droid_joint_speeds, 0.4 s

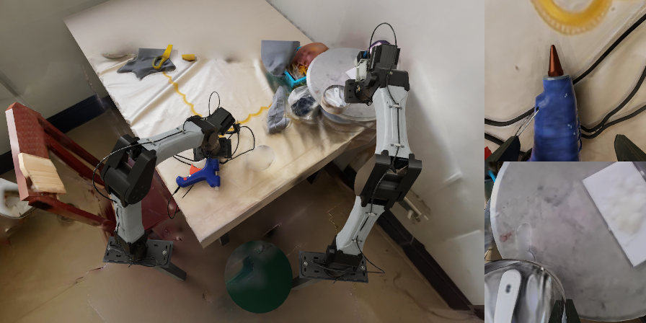R joints -6 114 119 -61 -5 -8, 501 -342 227, 55 4 -84, 7 -100 0, 6. L joints -34 111 79 -47 -7 -41, 345 101 47, 24 -1 -97, 12 -99 4, 82. Camera -143 -31 956, 46 3 -89, 7 -100 0

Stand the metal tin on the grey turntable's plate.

[-0.17, 0.55, 0.71, -0.18, -0.06, -0.10, 1.00, 0.00, -0.01, -0.02, 0.01, 0.01, 0.00, 0.11]
